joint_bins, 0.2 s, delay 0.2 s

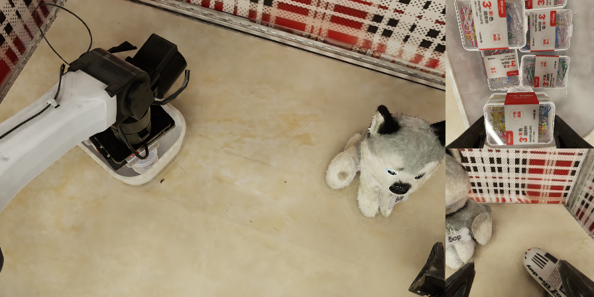R joints 2 91 16 63 3 -2, 381 -303 113, 98 -3 -21, -2 -100 4, 90. L joints -13 118 96 -64 -12 -73, 408 249 85, 11 18 -98, 87 -49 1, 68. Camera 150 -1 782, 39 14 -91, 33 -94 0

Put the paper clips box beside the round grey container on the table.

128 128 128 128 128 128 255 128 127 140 116 128 128 163
